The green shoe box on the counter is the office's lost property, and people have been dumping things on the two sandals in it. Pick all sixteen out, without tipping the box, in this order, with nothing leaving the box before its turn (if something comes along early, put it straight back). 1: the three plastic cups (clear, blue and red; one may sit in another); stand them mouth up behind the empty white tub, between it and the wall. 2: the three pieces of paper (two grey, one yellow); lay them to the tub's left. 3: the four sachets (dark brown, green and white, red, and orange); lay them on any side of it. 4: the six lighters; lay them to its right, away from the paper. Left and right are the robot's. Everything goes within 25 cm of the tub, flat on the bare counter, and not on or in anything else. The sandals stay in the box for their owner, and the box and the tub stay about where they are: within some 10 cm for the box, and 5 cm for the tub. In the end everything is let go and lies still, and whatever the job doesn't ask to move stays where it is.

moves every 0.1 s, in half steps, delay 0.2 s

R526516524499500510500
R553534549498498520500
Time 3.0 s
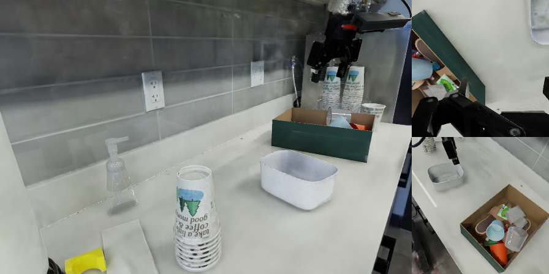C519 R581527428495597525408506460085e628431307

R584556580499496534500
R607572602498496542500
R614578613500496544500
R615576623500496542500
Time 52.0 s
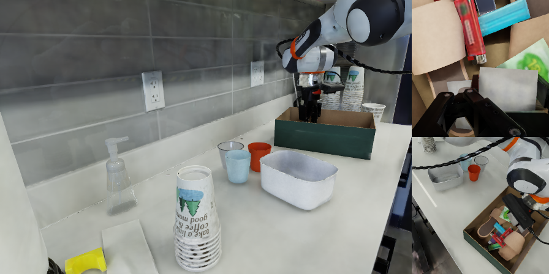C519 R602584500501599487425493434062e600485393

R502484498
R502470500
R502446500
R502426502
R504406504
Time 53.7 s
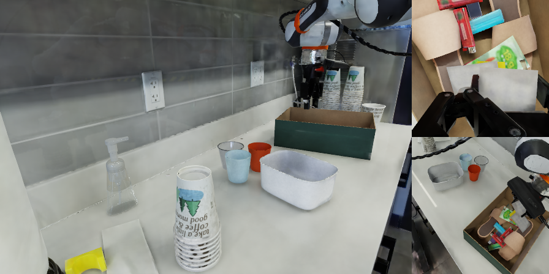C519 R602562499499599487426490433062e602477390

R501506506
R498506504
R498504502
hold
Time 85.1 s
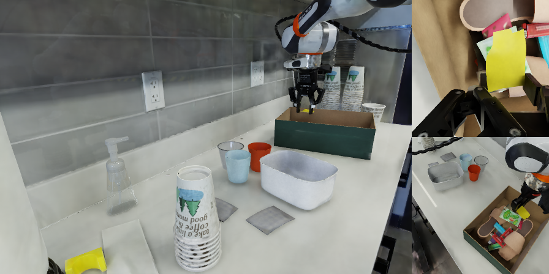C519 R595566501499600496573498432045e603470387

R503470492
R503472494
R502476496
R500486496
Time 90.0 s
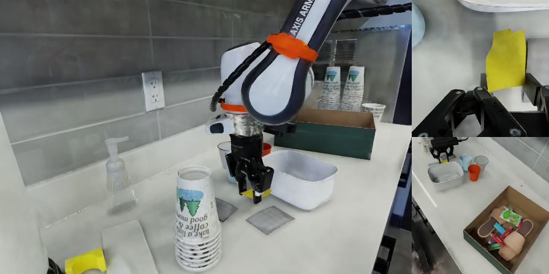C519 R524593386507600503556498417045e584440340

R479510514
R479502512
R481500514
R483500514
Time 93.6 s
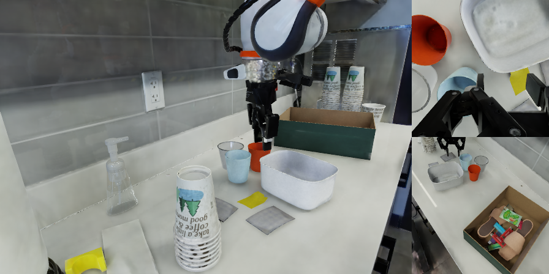C519 R540563414505600504505504400051e601433336

R569480612494580503500
R568486616494580503500
R568490618494580503500
R568494618494580503500
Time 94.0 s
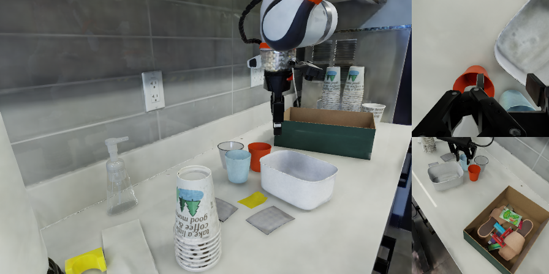C519 R551559429505600503469505405051e602434340

R568496620494580503500
R566498620494580505508
R566500622494580505508
R564504622494580505511
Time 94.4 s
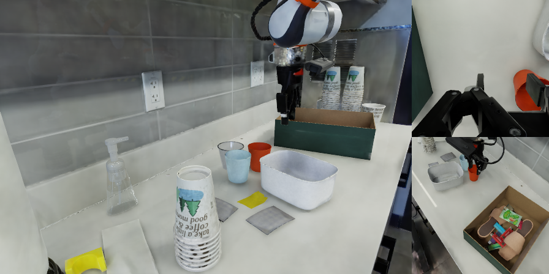C519 R565558447504600502433505426053e601437348

R564506624494580505505
R563510626494580505510
R563512628494578505506
R563512628494578505510
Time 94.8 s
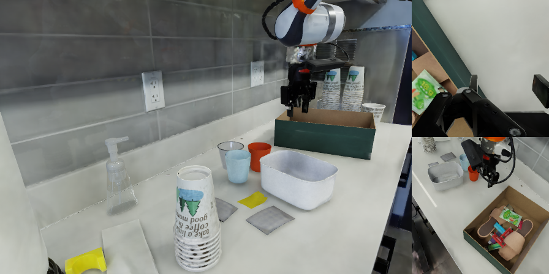C519 R578558465503600502409503460066e599443358

R563514630496578504505
R561514631496578504509
R561514631496578504505
R548512616496566504509
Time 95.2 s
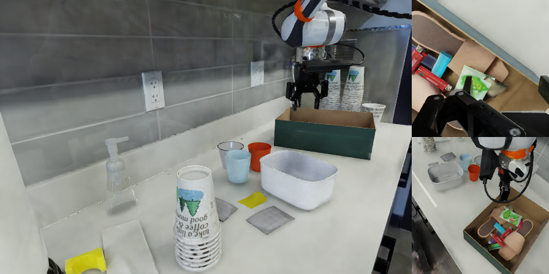C519 R591560483502600502400502500076e598451370

R538510603496556504500
R513508569494536505500
R494504543494518505500
R480500522494506505500
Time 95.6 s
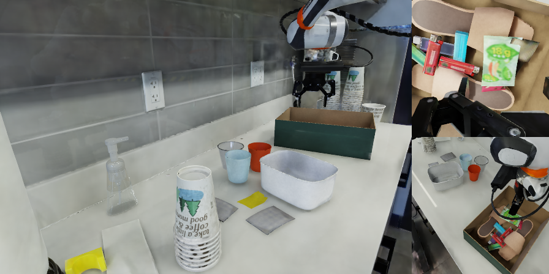C519 R602562498501600502406501533085e599462380

R475496509
R476494502
R480494500
R484496500
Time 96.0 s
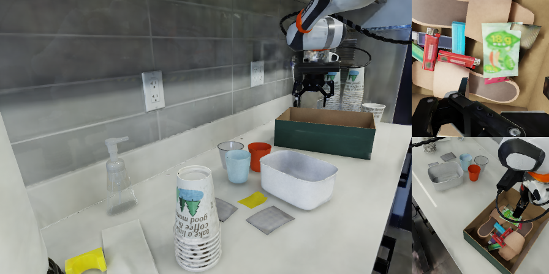C519 R600562500500600501406500535085e599466383

R492500501
R496502500
hold
hold
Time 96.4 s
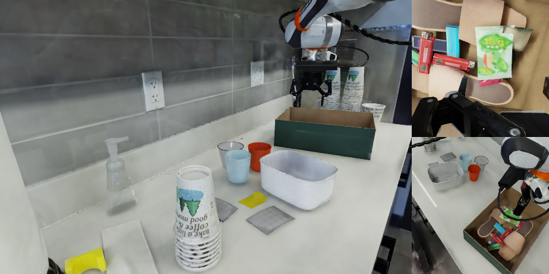C519 R599561500499600500407499536085e599467384

hold
hold
hold
hold
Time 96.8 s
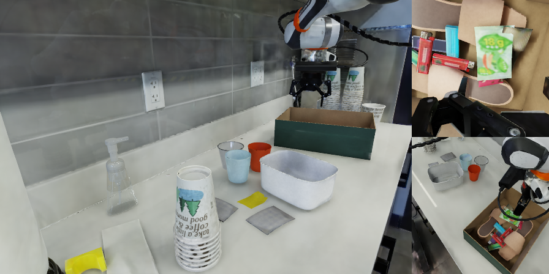C519 R599562500500600500406500535085e599467384

hold
hold
hold
R500532498498498498500
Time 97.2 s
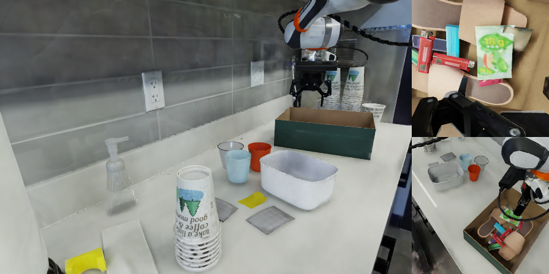C519 R599562500500600499406500535085e599468384

R500562500
R500594500496496498500
R500612504
R499600508
R499582510
R497558510
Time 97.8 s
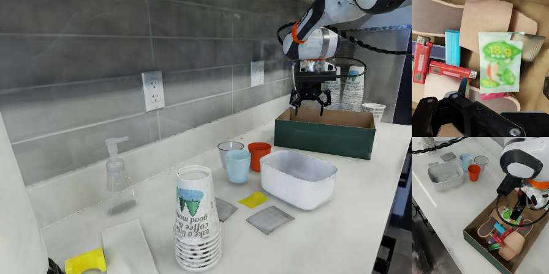C519 R599575499501600496406502533085e598472387

R497542510
R497534508
R499532506
R498532504
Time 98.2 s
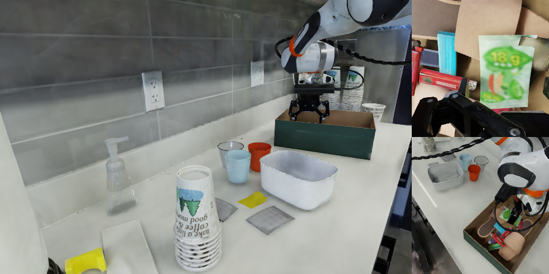C519 R599583499502600496406503533085e597476389

R498532504
R498524504
R498518504
R498512504
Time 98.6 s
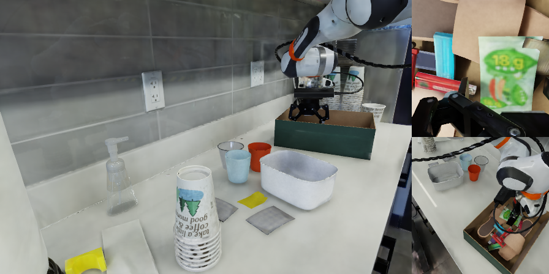C519 R599587498502600496406503533085e597478389

R496508504
R496506504504500504467
R496506504504500504467
R498506502502500502469
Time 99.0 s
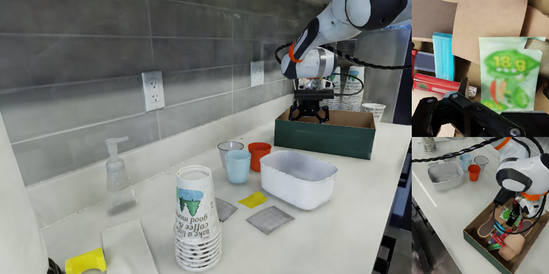C519 R599587499501600497406502533077e597478389

R500502500502500502479
R502500498500500500488
R504500496500500500494
R504500496500500498494
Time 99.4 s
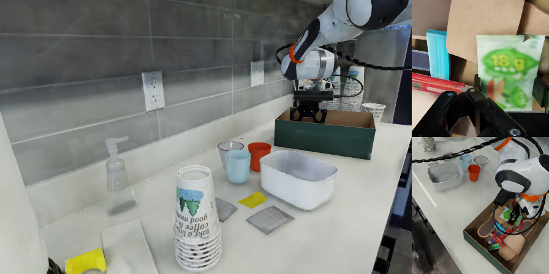C519 R599588500500600498406501533057e597478389

R504498496500500498494
R502498496
R502498496
R502498496
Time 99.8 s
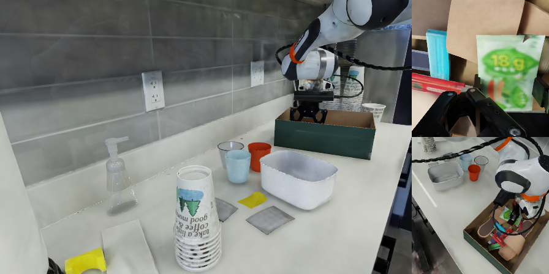C519 R599588500500600498406501533057e597478389

R502498496
R502484496
R500468498
R498438498
